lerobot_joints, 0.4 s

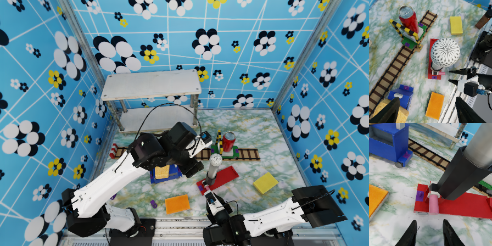R joints 100 82 33 -26 62 55, 105 -53 89, 85 28 -45, 43 -86 27, 38. L joints -56 80 99 -73 3 3, 175 26 326, 28 -53 -80, -87 -49 1, 75. Camera -115 62 894, 64 1 -77, 0 -100 -1
{"right_j1.pos": 100.0, "right_j2.pos": 81.8, "right_j3.pos": 32.9, "right_j4.pos": -25.9, "right_j5.pos": 62.0, "right_j6.pos": 55.2, "right_grip.pos": 40, "left_j1.pos": -56.3, "left_j2.pos": 79.5, "left_j3.pos": 99.2, "left_j4.pos": -73.0, "left_j5.pos": 3.2, "left_j6.pos": 3.4, "left_grip.pos": 80}

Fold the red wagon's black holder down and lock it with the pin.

{"right_j1.pos": 99.7, "right_j2.pos": 82.1, "right_j3.pos": 32.7, "right_j4.pos": -26.6, "right_j5.pos": 63.1, "right_j6.pos": 54.0, "right_grip.pos": 38, "left_j1.pos": -61.8, "left_j2.pos": 93.5, "left_j3.pos": 117.0, "left_j4.pos": -78.5, "left_j5.pos": 1.2, "left_j6.pos": 2.2, "left_grip.pos": 79}
